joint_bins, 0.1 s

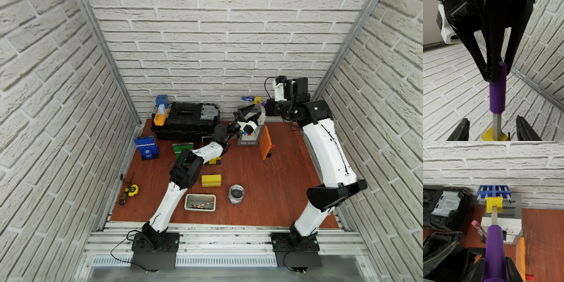R joints 17 102 129 -62 5 10, 451 -181 408, 80 16 -58, 12 -99 -10, 20. L joints -37 141 110 71 24 43, 473 -136 364, 32 -75 58, -24 -66 -71, 46. Camera -117 68 885, 62 0 -78, 0 -100 1

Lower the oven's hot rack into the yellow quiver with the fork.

128 127 127 129 128 128 0 128 128 128 126 128 128 128
